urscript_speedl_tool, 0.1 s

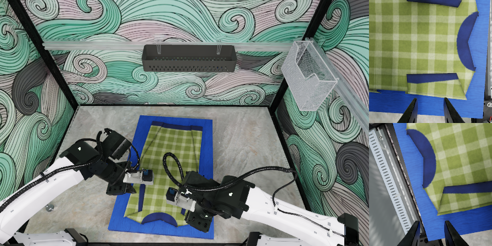R 27 699 200, -35 94 4, 34 9 94, 33. L -166 688 294, 38 92 3, -4 5 -100, 33. Camera 885, 1 77 64, 100 -1 0

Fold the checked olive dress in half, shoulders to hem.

speedl(in_tool([-0.021, -0.017, 0.021, 0.21, 0.27, -0.54]), a=5) # right
rq_move(162) # right
speedl(in_tool([-0.025, 0.118, 0.038, -0.29, 0.28, 0.31]), a=5) # left
rq_move(160) # left
